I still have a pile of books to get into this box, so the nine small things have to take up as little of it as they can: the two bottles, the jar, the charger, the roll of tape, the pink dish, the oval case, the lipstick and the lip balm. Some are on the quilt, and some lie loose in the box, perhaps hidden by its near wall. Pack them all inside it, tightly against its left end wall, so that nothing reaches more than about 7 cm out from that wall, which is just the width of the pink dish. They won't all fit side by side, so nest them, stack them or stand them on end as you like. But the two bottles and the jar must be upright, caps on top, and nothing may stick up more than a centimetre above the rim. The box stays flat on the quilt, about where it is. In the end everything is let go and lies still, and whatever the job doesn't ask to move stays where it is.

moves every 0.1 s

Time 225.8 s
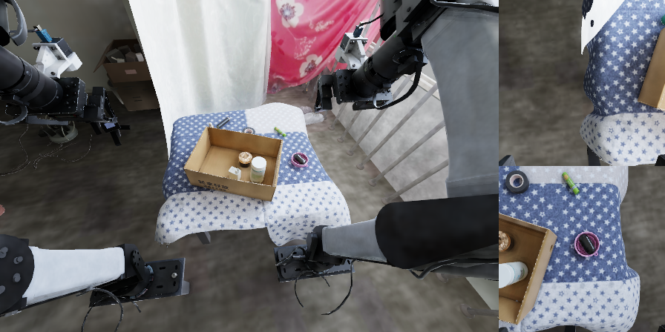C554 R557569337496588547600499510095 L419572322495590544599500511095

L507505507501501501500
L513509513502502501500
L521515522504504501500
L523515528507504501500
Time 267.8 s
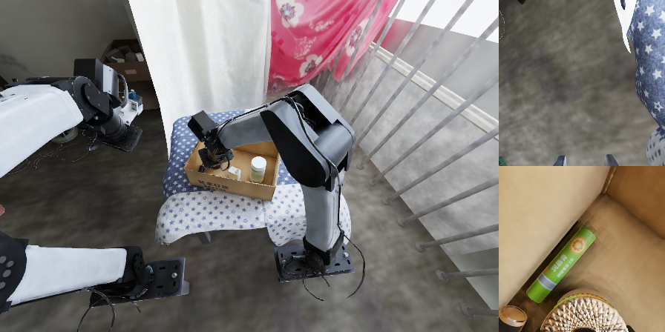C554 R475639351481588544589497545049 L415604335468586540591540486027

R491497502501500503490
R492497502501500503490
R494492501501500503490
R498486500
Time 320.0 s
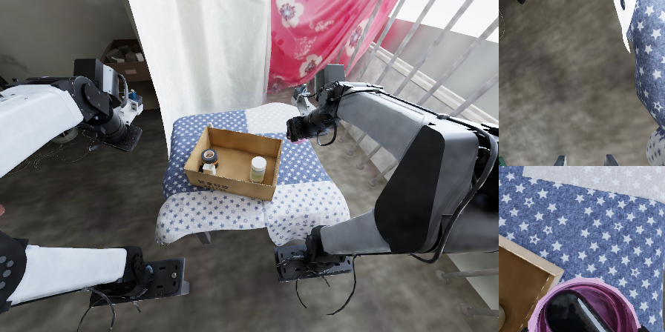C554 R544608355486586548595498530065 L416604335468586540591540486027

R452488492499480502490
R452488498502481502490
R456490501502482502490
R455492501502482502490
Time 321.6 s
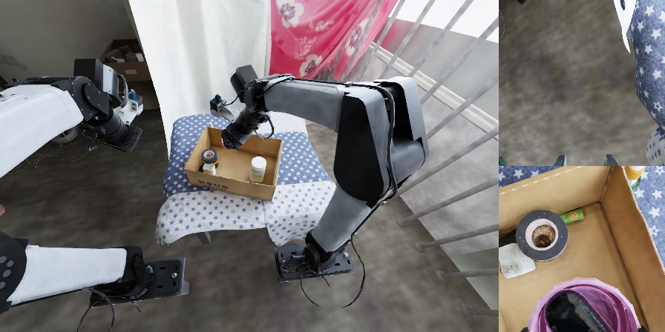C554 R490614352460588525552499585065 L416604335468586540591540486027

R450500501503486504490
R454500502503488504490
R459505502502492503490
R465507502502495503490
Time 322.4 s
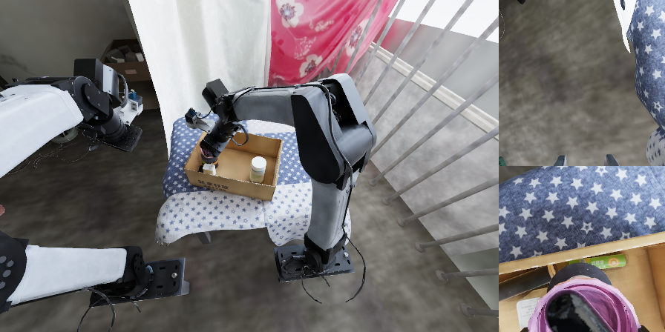C554 R473623352457588520540498592065 L416604335468586540591540486027

R491507502
R493508499
R494508498
R495508498
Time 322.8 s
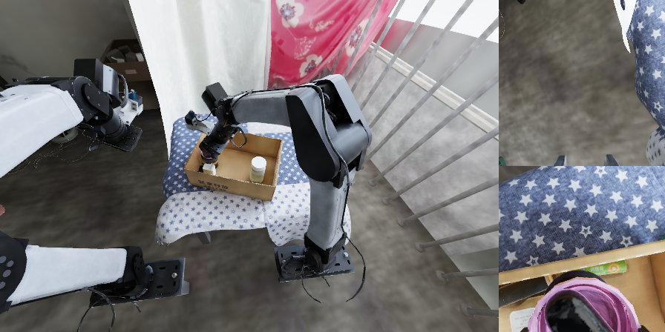C554 R472626352456587521540498592065 L416604335468586540591540486027

R495508498499500502490
R495508498498499503490
R495506498498499503490
R495503498498499503490
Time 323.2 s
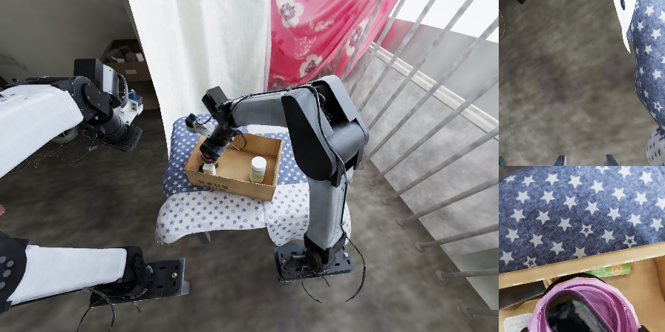C554 R472629352456588521540498592065 L416604335468586540591540486027

R495500498499499503490
R495499498
R496499497
R496499497
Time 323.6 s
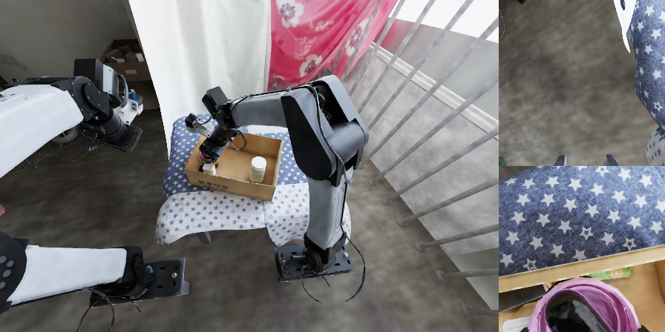C554 R471629352455587521540498592065 L416604335468586540591540486027

R497500497
R498500498
hold
hold
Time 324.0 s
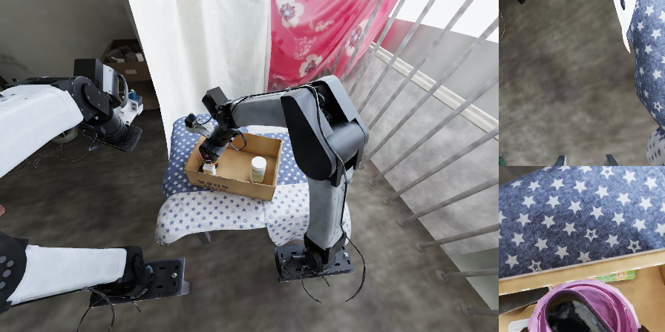C554 R471629352454586520539500592065 L416604335468586540591540486027

hold
hold
hold
R500500500500501499516
R500500500500500499516
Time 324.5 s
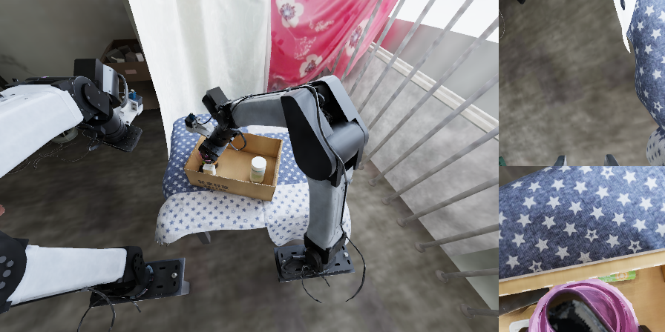C554 R471629352454586520539500592074 L416604335468586540591540486027

R500500500500500499513
hold
hold
hold
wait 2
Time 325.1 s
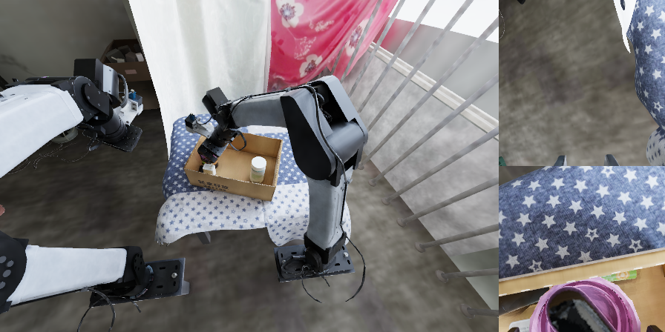C554 R471629352454587519540501592080 L416604335468586540591540486027

R500492504501500501500
R499485507503500502500
R501472505503499502500
R505462502502499502500
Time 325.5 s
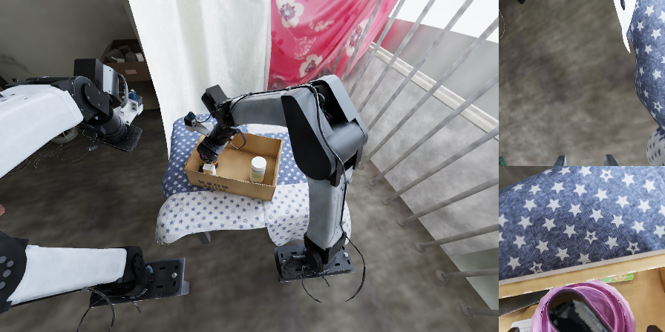C554 R470628352454587519539501592080 L416604335468586540591540486027

R514448504502494506500
R522435506503489509500
R529437516504485513500
R530447521504483514500
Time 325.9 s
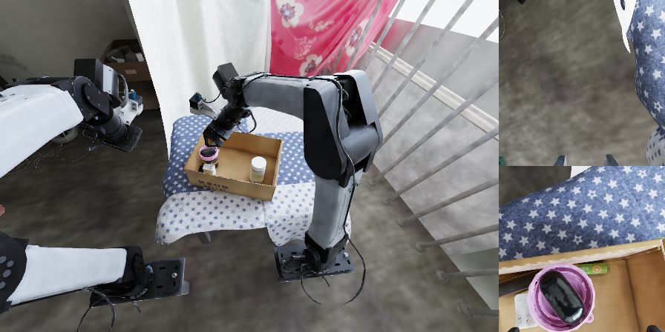C554 R476613358447583518534502594080 L416604335468586540591540486027

R525463517503481513500
R520477512502481512500
R516489511501481511500
R517495513500482510500
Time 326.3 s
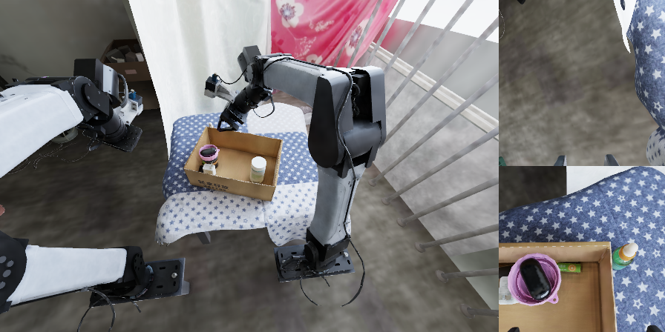C554 R483605365437577514523501597080 L416604335468586540591540486027

R518494515501482511500
R521494520502482513500
R523495521503481514500
R523498521502481514500
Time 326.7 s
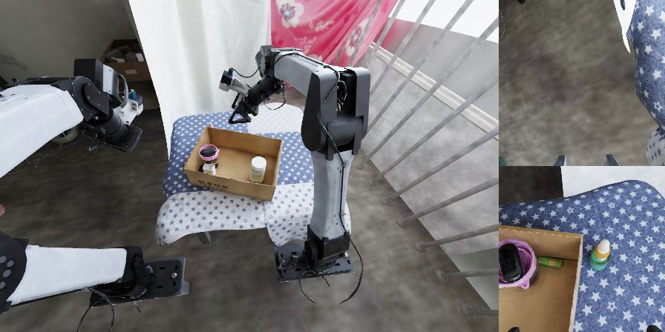C554 R491605377428570506508500600080 L416604335468586540591540486027

R521504516501482513500
R517507509501484512500
R513508502499486511500
R510505499499488510500
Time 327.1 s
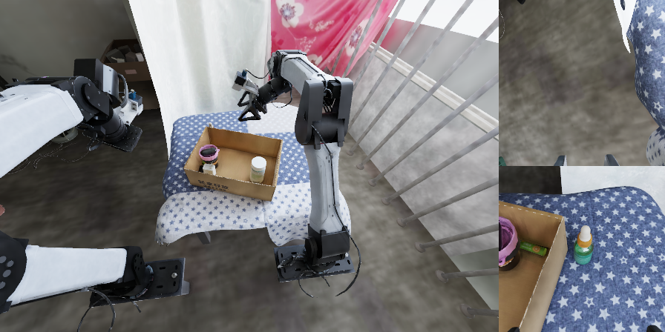C554 R496609385423564499496497600080 L416604335468586540591540486027

R506504497498492507500
R505504493497495505500
R504504492496497504500
R503504494497498503500
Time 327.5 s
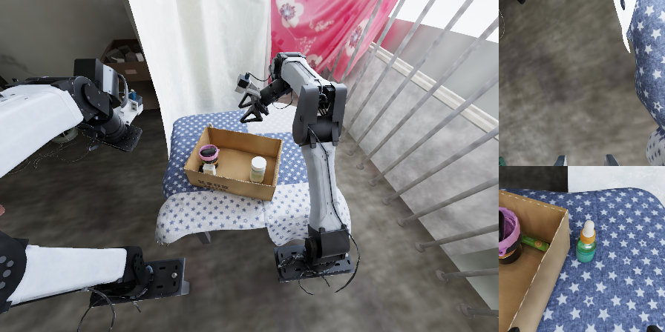C554 R497612385422562494490497599080 L416604335468586540591540486027

R504507496496499503500
R504508497496500503500
R505509497496500502500
R505508497496500502500
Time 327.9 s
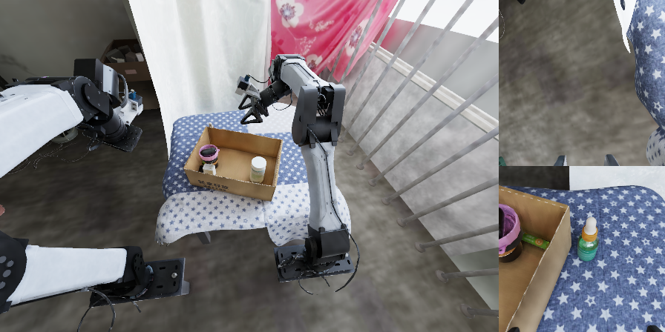C554 R497614385422562493489498599080 L416604335468586540591540486027

R505507497496500502500
R505506497497500502500
R505504497497500502500
R505503497497500502500
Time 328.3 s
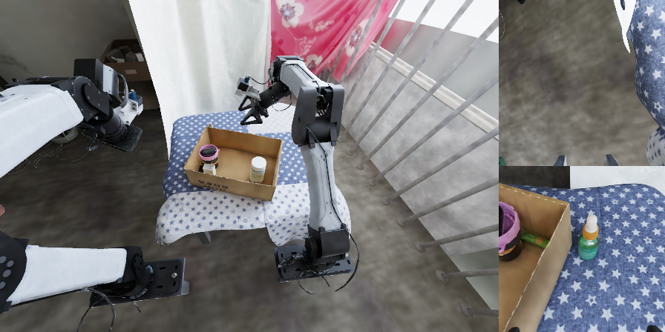C554 R498615385422563493489498599080 L416604335468586540591540486027

R505503497497500502500
R504503497497500502500
R502502496497500502500
R499500496498500502500
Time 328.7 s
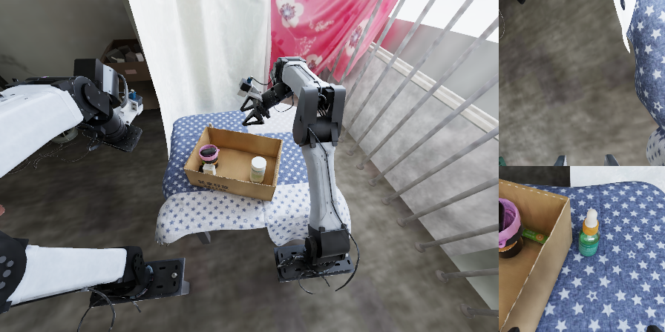C554 R499615385422562492489499599080 L416604335468586540591540486027

R498500497
R498498499
R499496500
R499496500
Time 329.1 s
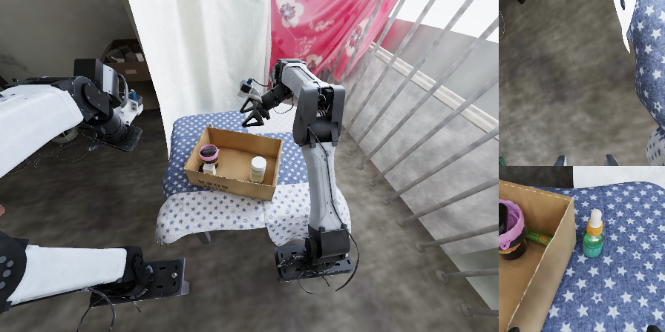C554 R499616384421561490489502599080 L416604335468586540591540486027

R499496501
R499495501
R499495502
R499495502
R500495501
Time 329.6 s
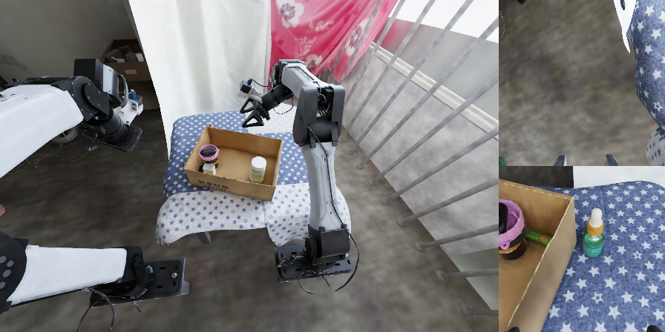C554 R499617384421561491489502599080 L416604335468586540591540486027

R500495501
R500495501
R500496500
R500496500
R500496500
R500496500
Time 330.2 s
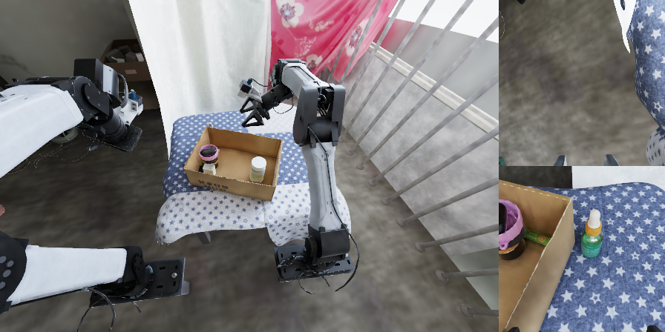C554 R499616385421561491489500599080 L416604335468586540591540486027

R500497500
hold
hold
hold
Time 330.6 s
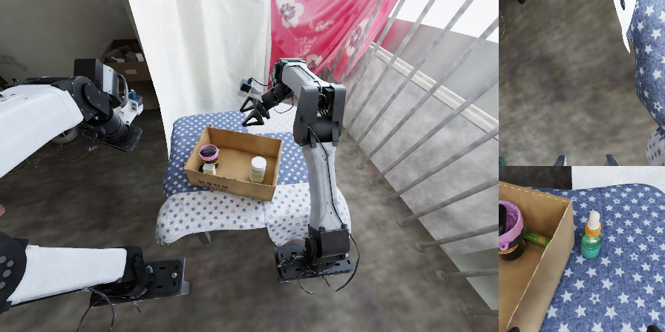C554 R499616385421561492489500599080 L416604335468586540591540486027

R487507498499500499460
R474514497498500498460
R476514497498500498475
R469520501498500498495
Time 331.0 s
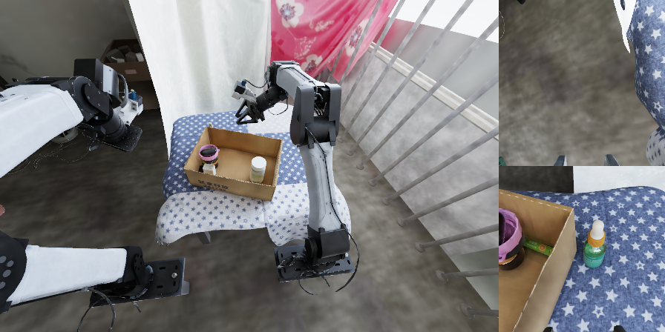C554 R493617383421560490489501599038 L416604335468586540591540486027

R469525507499501497500
R470531510499502497500
R466536507498502496500
R465540505497502496500
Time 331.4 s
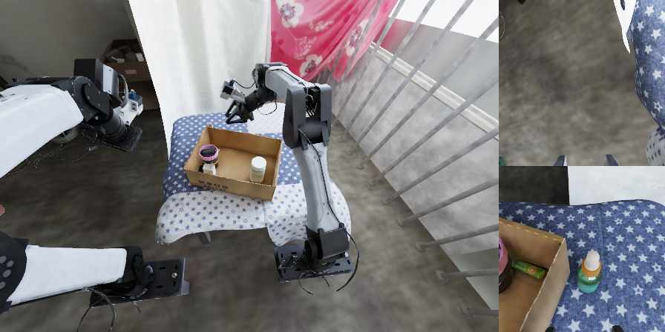C554 R484618384421560491488499599037 L416604335468586540591540486027

R468541503497502496500
R474541502496502497500
R481540503496503497500
R485538505496503497500
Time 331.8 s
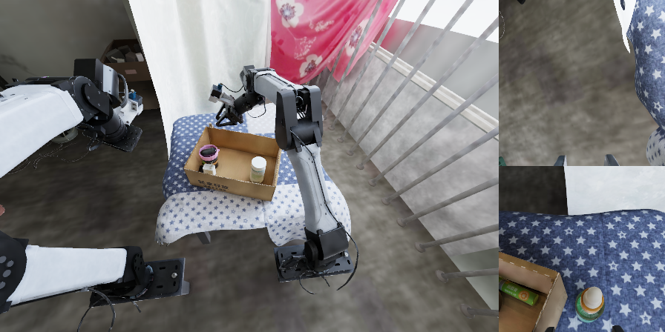C554 R474621384421560492489499599037 L416604335468586540591540486027

R487537505497503496500
R488536504497502496500
R489534503497501496500
R491534502497501496500
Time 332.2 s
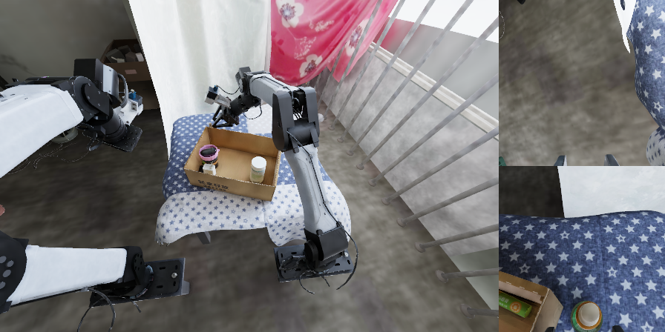C554 R471623384421560492490499599037 L416604335468586540591540486027

R491532503497501498500
R490528505498500499500
R491527504
R492527503
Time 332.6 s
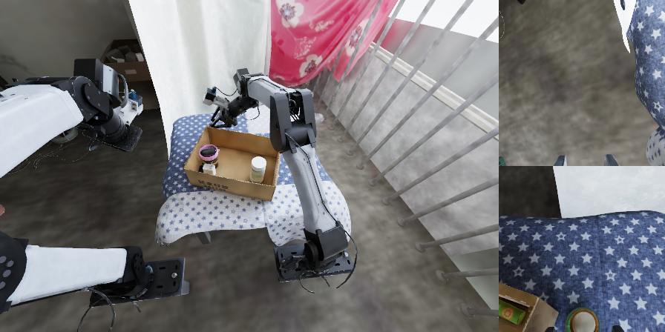C554 R469625385421560493490499599037 L416604335468586540591540486027

R494526501
R495523501
R496522501
R496523501
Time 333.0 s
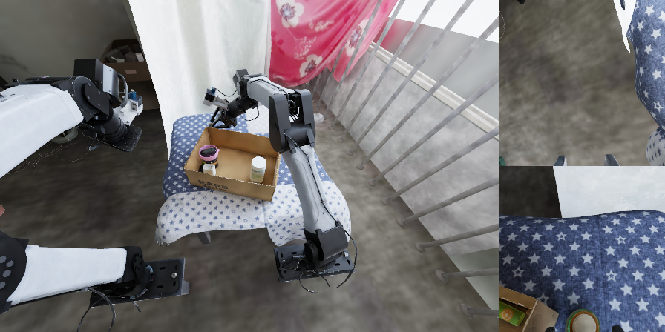C554 R469626385421560492490499599037 L416604335468586540591540486027

R496523501
R497521500
R498514500
R499504501
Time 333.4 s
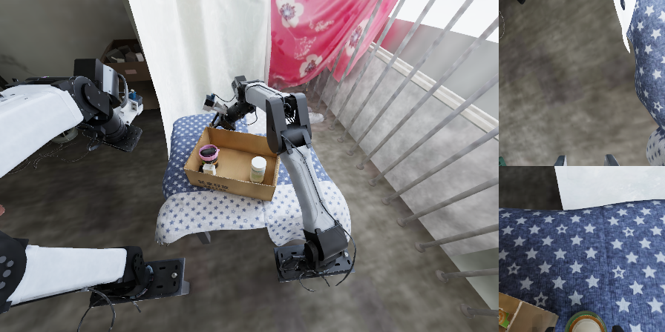C554 R468632385421561490489503599037 L416604335468586540591540486027

R500499502
R501498502
hold
hold
hold
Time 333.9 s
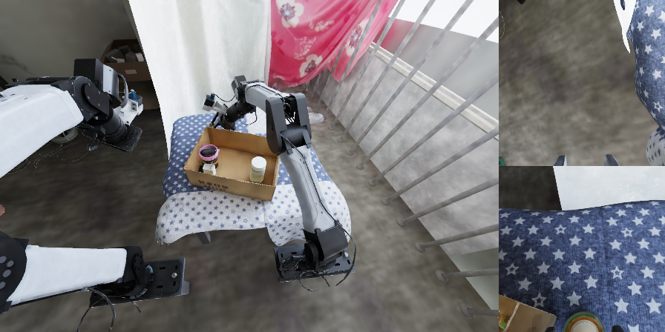C554 R468631385421561491489502599037 L416604335468586540591540486027

R501499501501500500472
R501499500501500500472
R500499500501500500486
R500499500501500500490
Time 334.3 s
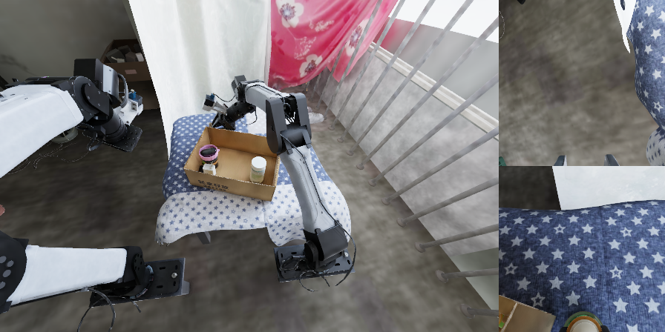C554 R468631385421561491490501599020 L416604335468586540591540486027

R501499500500500500490
R501499499500500500490
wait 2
R503495500500500501490
R505490500501500502490
R506480499501499503490
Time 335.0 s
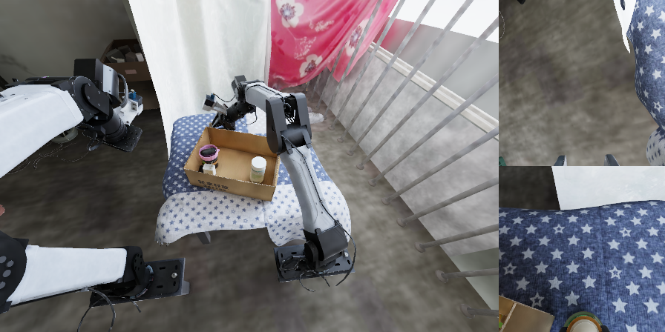C554 R468631385421561491490501599020 L416604335468586540591540486027

R506469497501498503490
R508448499507496507490
R510428500513495511490
R512410501520493515490
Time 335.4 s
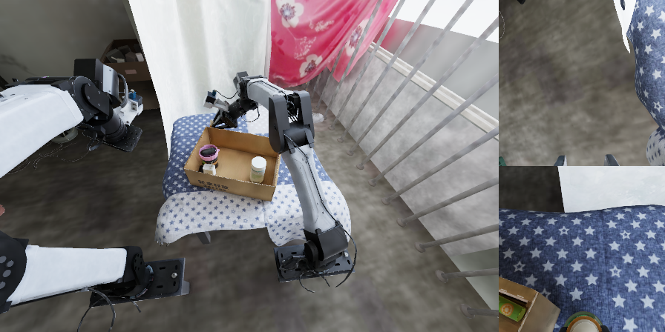C554 R470625385421560492488497599020 L416604335468586540591540486027

R508422501517493514490
R508423498518491514490
R511436482516490513490
R517438467517489512490
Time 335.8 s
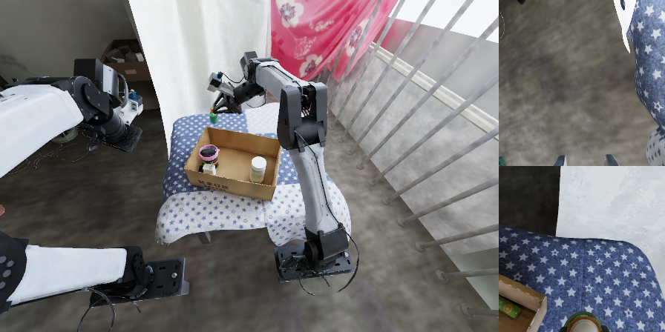C554 R474608384416554495483482597020 L416604335468586540591540486027

R519447455514489511490
R515453456515490510490
R512468458513490509490
R507481470509492507490
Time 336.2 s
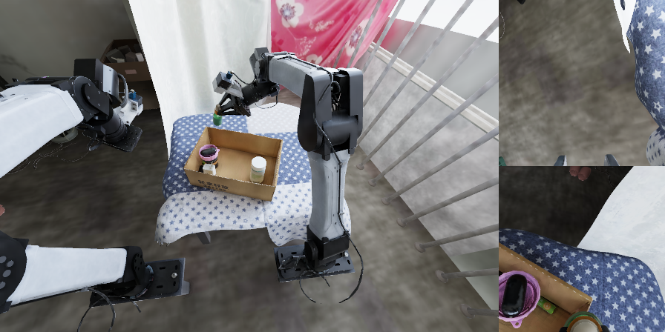C554 R479598369414551493476473593020 L416604335468586540591540486027

R507488471505492505490
R508489468503492503490
R511490458500492502490
R509485465501494502490
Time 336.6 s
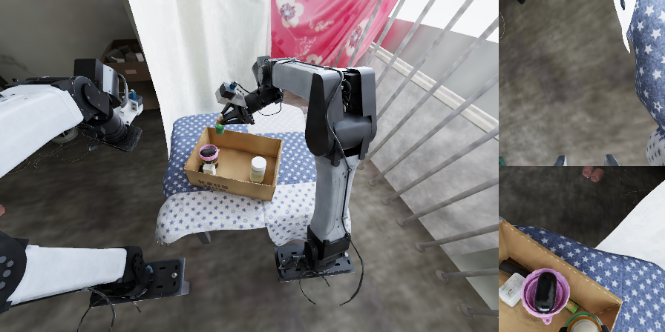C554 R482600361415552489471472592020 L416604335468586540591540486027

R509486462498494500490
R510489460495493498490
R512495453491493495490
R511496462493494496490
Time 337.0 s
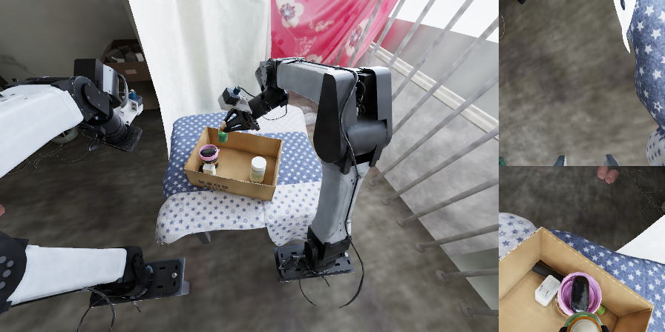C554 R486599350418554482465478591020 L416604335468586540591540486027

R507504461491495495490
R503510460490495493490
R501517455487494492490
R500511465490495494490
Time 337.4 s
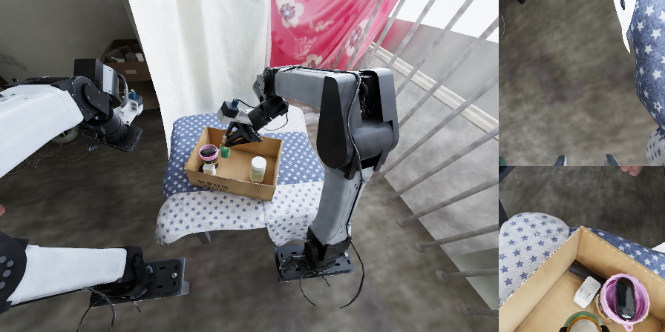C554 R487605339423558472460490591020 L416604335468586540591540486027

R499515472492496494490
R497521475493497495490
R495529474492497494490
R495521480494498496490
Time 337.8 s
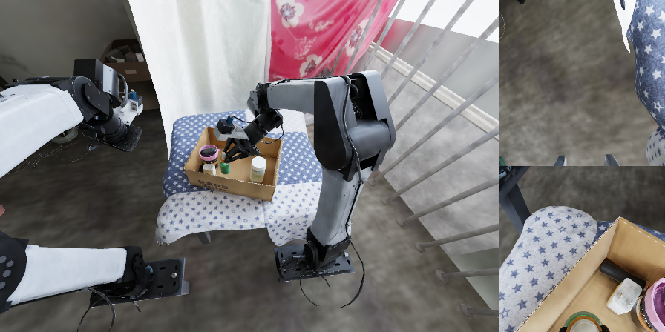C554 R487613331428560465456499590020 L416604335468586540591540486027

R494523488497499498490
R494529492
R495530492
R484526503499501501490
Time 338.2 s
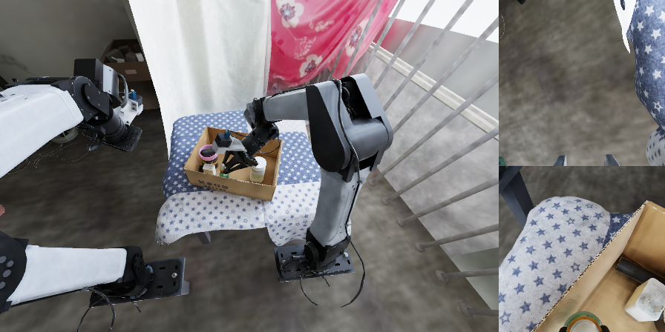C554 R485622327430561463454501589020 L416604335468586540591540486027

R476520513500501502490
R473516517
R472508513
R474500510
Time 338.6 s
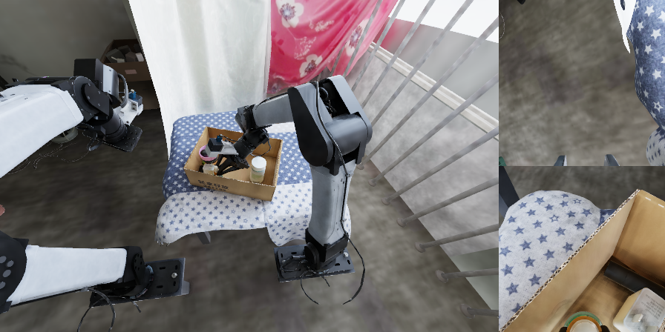C554 R479629330430562464454500589020 L416604335468586540591540486027

R476497506
R482498504
R485501504
R487502503
